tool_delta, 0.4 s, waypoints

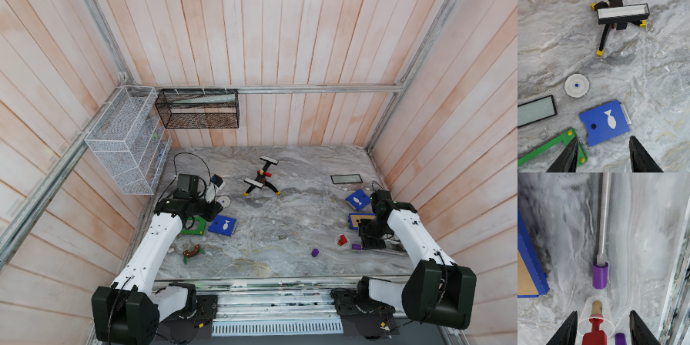R 390 801 311, -2 100 1, -9 1 -100, 47. L -164 703 412, 34 79 50, 83 0 -56, 47. Camera 880, 0 78 63, 100 0 0

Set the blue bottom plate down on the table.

R506495566501500509501 L500500500500500500501
